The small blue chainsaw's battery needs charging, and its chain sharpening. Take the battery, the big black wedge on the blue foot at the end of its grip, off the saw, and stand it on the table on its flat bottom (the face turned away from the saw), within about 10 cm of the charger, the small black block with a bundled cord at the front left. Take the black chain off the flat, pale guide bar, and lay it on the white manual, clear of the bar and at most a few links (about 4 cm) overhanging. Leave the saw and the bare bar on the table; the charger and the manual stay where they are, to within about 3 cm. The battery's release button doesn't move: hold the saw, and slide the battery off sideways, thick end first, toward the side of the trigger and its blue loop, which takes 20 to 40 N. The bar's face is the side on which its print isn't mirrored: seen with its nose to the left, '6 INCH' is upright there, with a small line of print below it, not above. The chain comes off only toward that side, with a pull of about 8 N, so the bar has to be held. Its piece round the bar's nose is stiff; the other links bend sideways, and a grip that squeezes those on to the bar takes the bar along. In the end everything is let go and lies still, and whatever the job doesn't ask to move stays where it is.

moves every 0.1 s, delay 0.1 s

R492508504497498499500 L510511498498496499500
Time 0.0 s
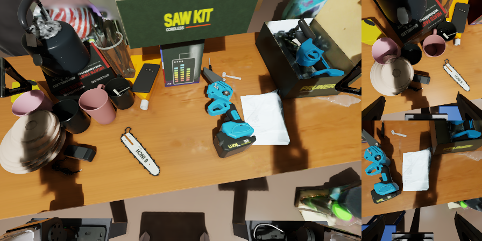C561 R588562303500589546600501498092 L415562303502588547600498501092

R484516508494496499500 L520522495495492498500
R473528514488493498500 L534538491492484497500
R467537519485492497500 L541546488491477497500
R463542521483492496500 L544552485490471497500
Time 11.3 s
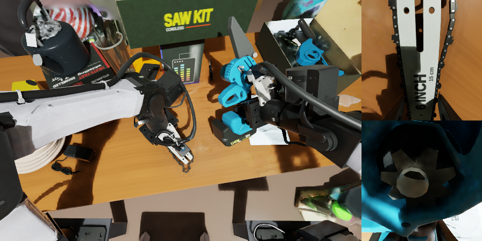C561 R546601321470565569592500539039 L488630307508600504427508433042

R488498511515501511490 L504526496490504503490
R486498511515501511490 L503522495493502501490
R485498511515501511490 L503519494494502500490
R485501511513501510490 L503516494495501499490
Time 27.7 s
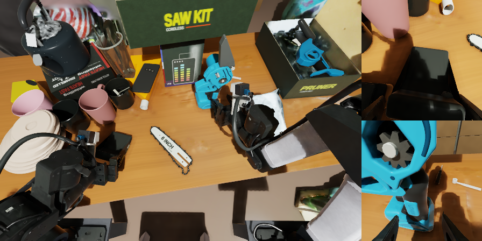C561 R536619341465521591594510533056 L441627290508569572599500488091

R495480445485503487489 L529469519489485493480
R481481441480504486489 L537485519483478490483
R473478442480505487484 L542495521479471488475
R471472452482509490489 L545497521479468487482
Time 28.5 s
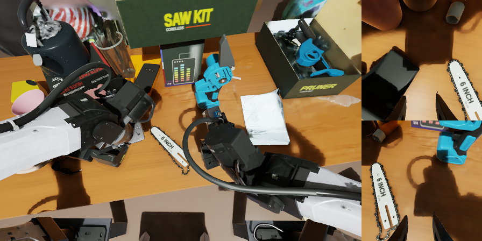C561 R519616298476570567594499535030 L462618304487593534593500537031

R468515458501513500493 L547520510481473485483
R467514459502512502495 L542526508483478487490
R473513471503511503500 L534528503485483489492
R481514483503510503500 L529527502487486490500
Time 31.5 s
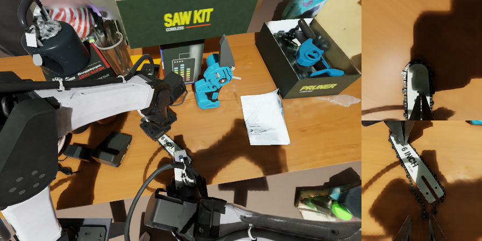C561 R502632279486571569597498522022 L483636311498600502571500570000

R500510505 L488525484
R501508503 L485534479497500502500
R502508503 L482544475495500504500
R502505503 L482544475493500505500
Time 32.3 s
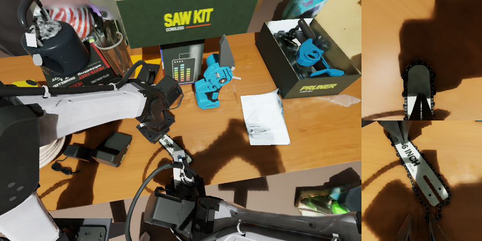C561 R501634280486571569597498522022 L483636311504599510571490570000

R502502502 L483541476490500508500
R501502501 L482541476490500508500
L483541476490500508500
L483541476490500508500
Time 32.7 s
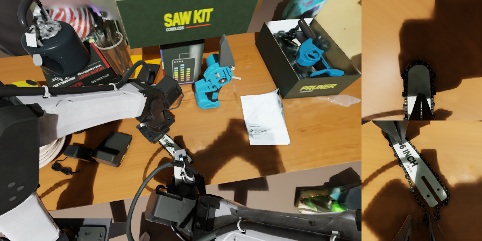C561 R502635281486571569598498522022 L483636311504599510571490570000

L483541476490500508500
L482541476490500508500
L483541476490500508500
R500502502 L483541476490500508500
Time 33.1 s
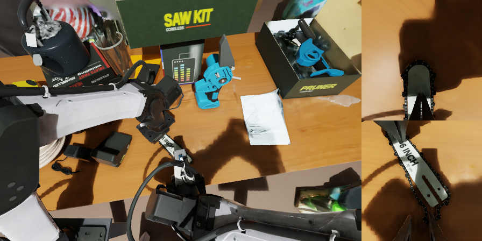C561 R501635281486572568598498522022 L483636311504599510571490570000

R500503505 L483541476490500508500
R501506504 L483541476490500508500
R502509501 L483541476490500508500
R502510499 L482541476490500508500
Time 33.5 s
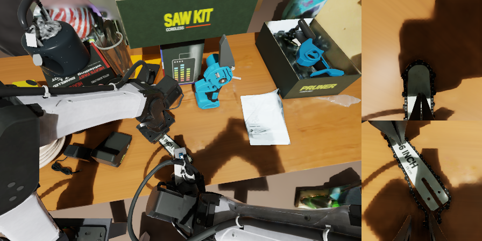C561 R501636282486571569598499521022 L483636311504599510571490570000

R502510498 L483541476490500508500
R503509498 L483541476490500508500
R504508497 L483541476490500508500
R505508497499500497500 L483541476490500508500
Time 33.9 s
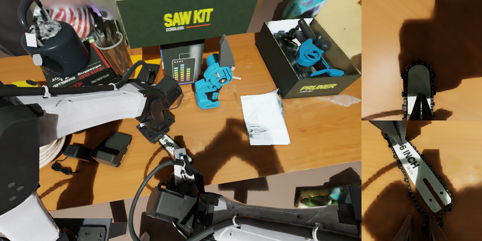C561 R501637282484570569598501521022 L483636311504599510571490570000

R505508497499500497500 L483541476490500508500
R505508497499500497500 L483541476490500508500
R505508497499500497500 L483541476490500508500
R505508496499500497500 L483541476490500508500
R505508496499500497500 L482541476490500508500
R505508497499500497478 L482541476490500508500
R505508497499500497478 L482541476490500508500
R505508496498500497495 L483541476490500508500
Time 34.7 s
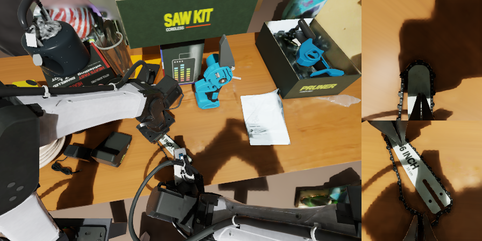C561 R501637283485570570598501521005 L483636311505599510571490570000

R504508495497499497500 L482541476490500508500
R504508495497499497500 L482541476490500508500
R504508495497499497500 L482541476490500508500
R502503496497499498496 L482541476490500508500
R500498497497499498496 L482541476490500508500
R499496497498497498496 L482541476490500508500
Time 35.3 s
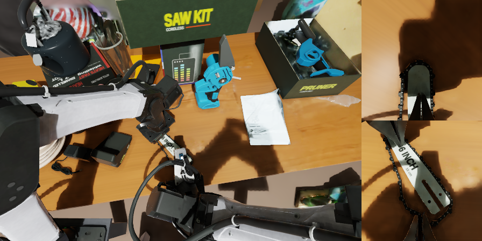C561 R501637283485569570598500520004 L483636311505599510571490570000

R498494498498496499496 L482541476490500508500
R497490498498493499496 L482541476490500508500
R497486499498490500496 L482541475490500508500
R497482499498488500496 L482541476490500508500
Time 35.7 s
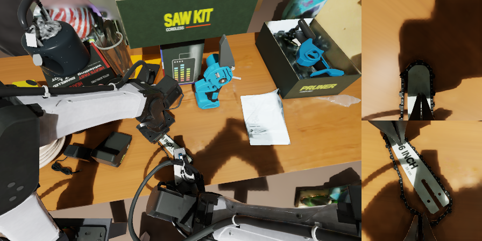C561 R501637283486570570598498522004 L483636311505599510571490570000

R495478501498487500496 L482541476490500508500
R491472502497482500496 L482541476490500508500
R490466503496478499496 L482541475490500508500
R489464503495477500496 L482542475489500508500
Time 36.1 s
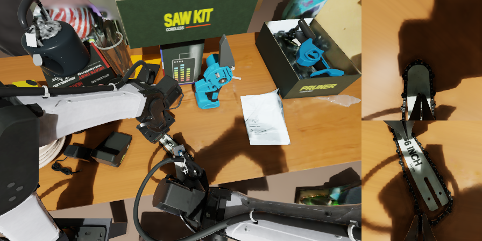C561 R502635282480576562594496535004 L483636311505599510571489570000

R487464503496477501496 L482541475489500508500
R485467502497481502496 L482541475489500508500
R483469501498483503496 L482541475489500508500
R483473501500488505496 L482541475489500508500
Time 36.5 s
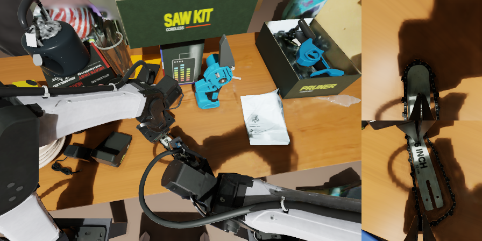C561 R503630283473581552585495552004 L483636311505599510571489570000

R485476501501493506496 L482541475490500508500
R487477502502496506496 L482541475489500508500
R487477503502497506496 L482541475489500508500
R488477503502498506496 L482541475489500509500
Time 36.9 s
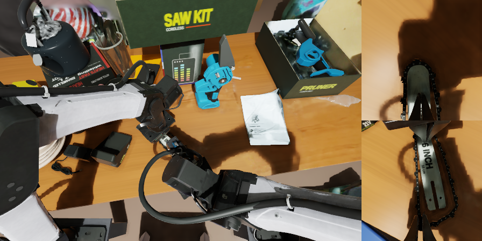C561 R502629282470582549582495557004 L483636311505599510571489570000

R488477504502498506496 L482541475489500508500
R489479505503499506496 L482541475490500508500
R491483505503500505496 L482541475489500508500
R494486505503501504496 L482541475489500509500
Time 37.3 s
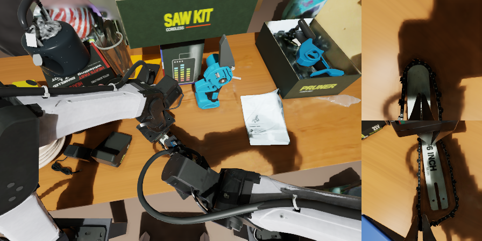C561 R501627282468582547580498560004 L483636311505599510571489570000

R496490505503501503496 L482541475489500508500
R497492505502501502496 L482541475490500508500
R497495504 L482541475489500508500
R500500503 L482542475489500509500
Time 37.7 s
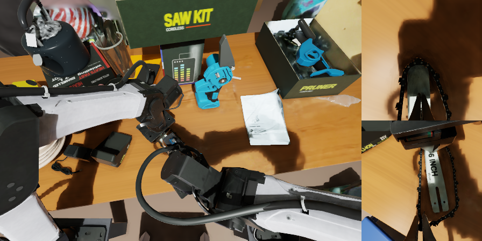C561 R498623283464580548580500560004 L483636311505599510571489570000

R505507500 L482541475489500509500
R505508499 L482541475489500508500
R505508499 L482541475489500508500
R505508499 L482541475489500508500
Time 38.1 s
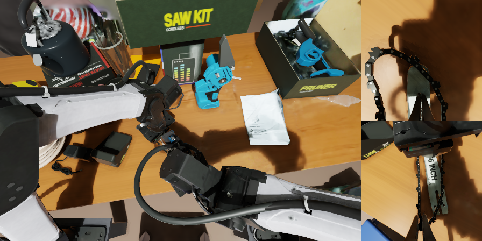C561 R498622284463579549581500559004 L483636311505599510571489570000

R504508498 L482541475489500508500
R504508498 L482541475489500509500
R504508498 L482541475489500508500
R504507498 L482542475489500508500
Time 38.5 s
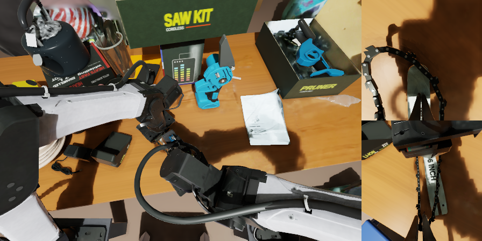C561 R498622284464579550581500559004 L483636311505599510571489570000

R503506498 L482541475489500508500
R501504499 L482541475489500509500
R501503499 L482541475489500509500
L482541475489500508500
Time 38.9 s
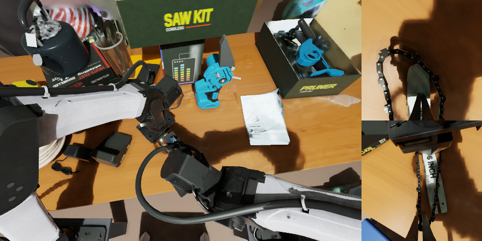C561 R499624283465580549581499559004 L483636311505599510571489570000

L481542475489500509500
L482541475489500508500
L482541475489500508500
L482541475489500509500
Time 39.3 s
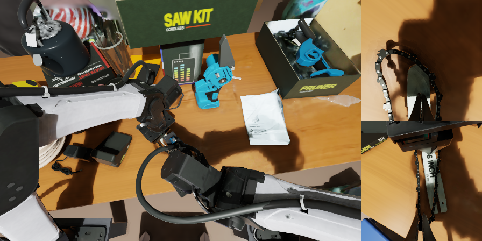C561 R499624283465580549581499559004 L483636311505599510571489570000

L482541475489500508500
L482541475489500508500
L482541475489500508500
L482541475489500509500
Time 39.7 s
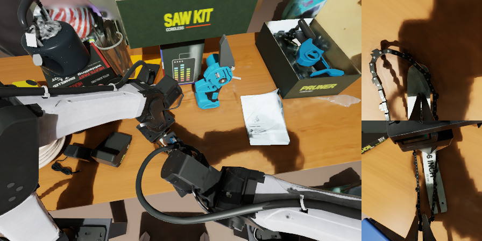C561 R499624283465580549581499559004 L483636311505599510571489570000

L482541475489500508500
L482541475489500508500
R499499500 L485529479489500508500
R499498500 L488516484489500508500
R499497500 L492495489490500508500
R499495500 L496472495492500507500
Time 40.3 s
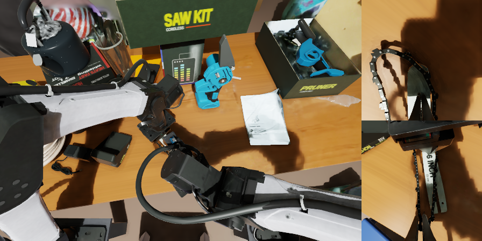C561 R499624283465580549581499559004 L483636311504600509571491570000

R503486500498501499496 L500449502497500502500
R507476500496501497496 L503432510503500498500
R512461502492503496496 L483435505508508499500
R517455501488504496496 L467436503513517499500
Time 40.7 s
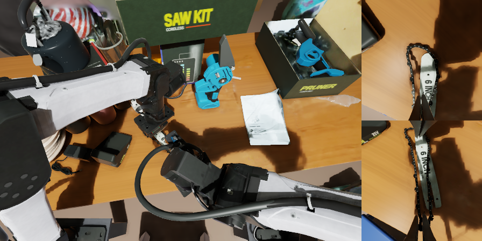C561 R503622283472584547581495558004 L480623308494600496571507570000

R525450501484507497496 L449441501516525502500
R530447500482510498496 L436451495516529506500
R539448501482514499496 L430461492514532510500
R544450503483517501496 L429465491513533511500
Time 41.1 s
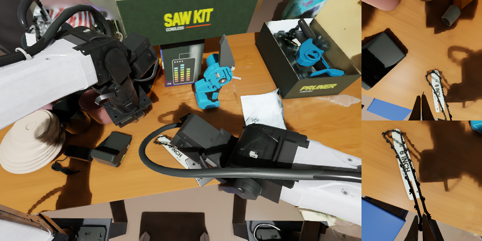C561 R517610283491595531586491550004 L465605309497599512583496556000

R552456507487521504496 L436468493513532511500
R557462509490522506496 L443471493512531511500
R561471512494521506496 L457478494509527510500
R561478514498520506496 L467485494507523509500
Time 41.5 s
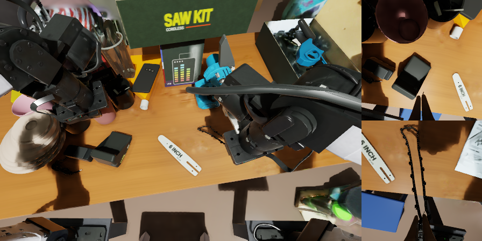C561 R540600286502599515596494526004 L444593307495597526594496533000

R558484519501517506496 L482493495504516506500
R556487521502515505496 L491499495502511504500
R548489525502512504496 L497501496501507503500
R541490531502509504496 L498501496501504502500
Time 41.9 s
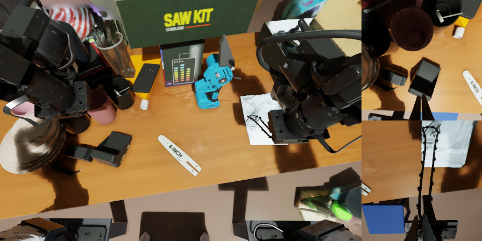C561 R563598293504599513600496499004 L439590307494595530598500519000

R530491537502505504496 L498501496
R524493540502503503496 L498501496
R515492539502500503496 L499500497
R510491538503499503496 L499499498
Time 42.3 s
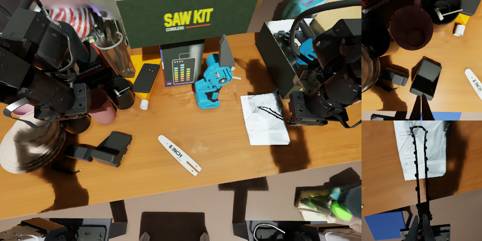C561 R576597304505599511599496489004 L438591306495595530599501516000

R505491533503498503496
R502492529503498503496
R499492523503499503496
R498492518503499503496
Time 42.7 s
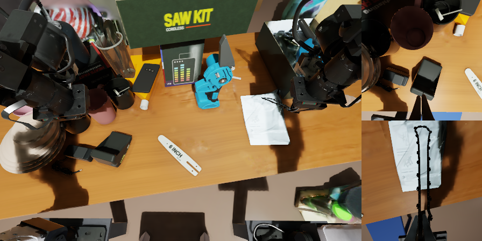C561 R579597313505599512599496489004 L438591306494595531599501516000

R497500512503499503496
R497507509503499503496
R496519500507499503496
R495530489509500502496
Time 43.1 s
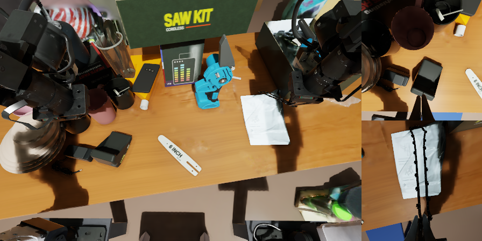C561 R579599319505598517599496490004 L438591306494595531599501516000

R494532478516499501496
R494530472521499500496
R494533472523499500496
R494534476524499499496
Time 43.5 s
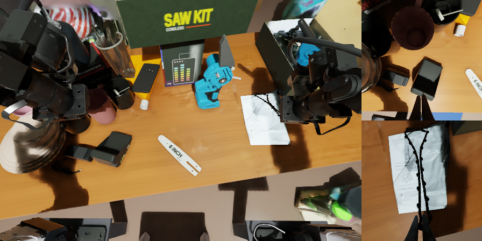C561 R579613315506592538599498489004 L438591306494595531599501516000

R494533482522499499496
R495532485519500498496
R497528489516500498496
R497524491513500499496
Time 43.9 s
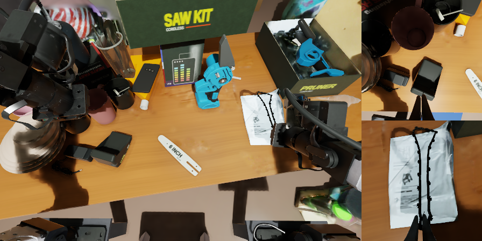C561 R578625310507578563600499490004 L438591306494595531599501516000

R498516493510501499496
R497511495506500500496
R497507497
R497504498
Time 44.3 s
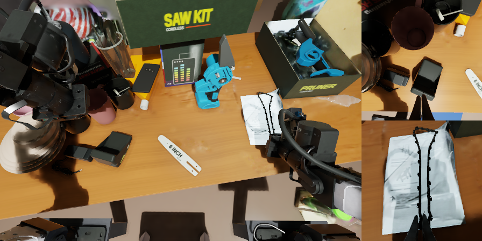C561 R578630309508569572599499490004 L438591306494595531599501516000

R497501499500500501514
R497500500500500501514
R497500500500500501511
R497500500
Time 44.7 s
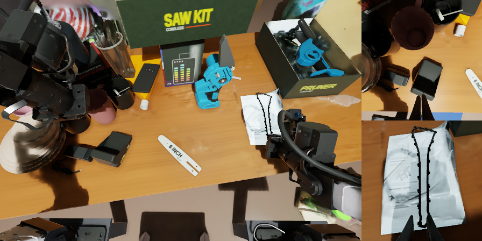C561 R578631309508569572599499490016 L438591306494595531599501516000

R498500500
hold
R499494499
R499487498
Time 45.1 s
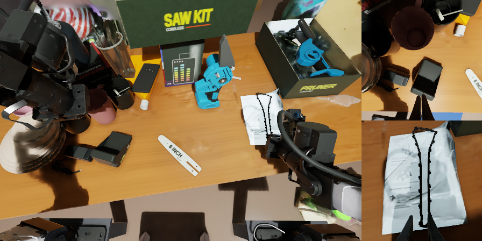C561 R578631308508569571599499490017 L438591306494595531599501516000

R500472498499500500500
R500455502500500500500
R502438507496500501500
R504430506491500502500
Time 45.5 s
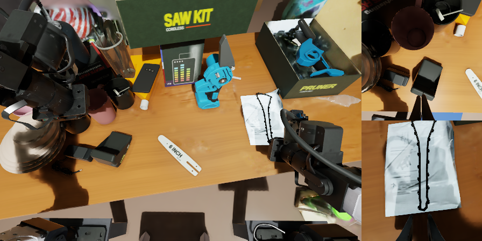C561 R578627303508577563599498490017 L438591306494595531599501516000

R504432507490500503500
R504437507492500504500
R502454505493499504500
R501466505494498503500
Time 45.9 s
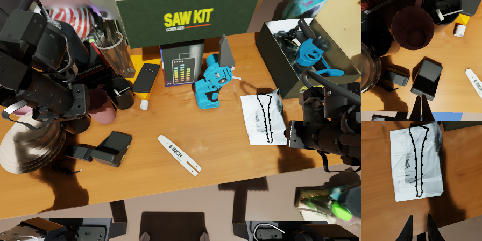C561 R580608302509587548599497488017 L438591306494595531599501516000

R500478505498497503500
R499485506501497502500
R499490503502497502500
R499491503501498502500
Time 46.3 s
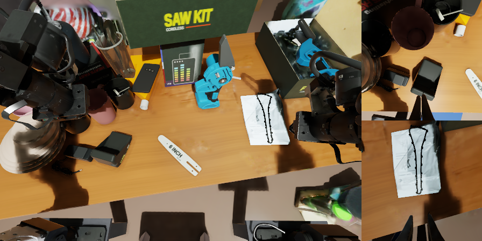C561 R580603302508589544599498488017 L438591306494595531599501516000

R499491503
R499491503
R499492503
R499496502
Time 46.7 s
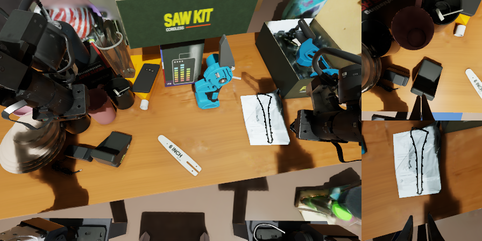C561 R580602303506589545599499489017 L438591306494595531599501516000

R500498501
hold
hold
hold
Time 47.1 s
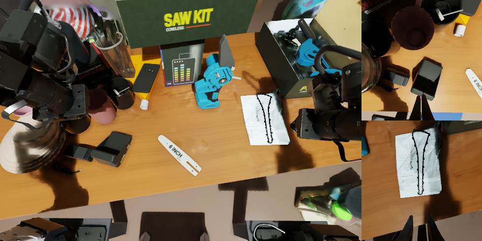C561 R580601303505589545599500490017 L438591306494595531599501516000

hold
hold
hold
hold
